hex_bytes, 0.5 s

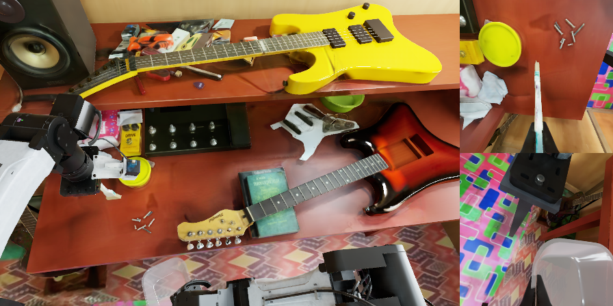R -93 764 1, -67 74 -5, -42 -32 85, 3. L -278 600 255, -8 99 11, 12 11 -99, 7. Camera 794, 5 87 50, 100 -6 0

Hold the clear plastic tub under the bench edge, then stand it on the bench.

68971DA228087EE7F6FFF800800800800800800FFF
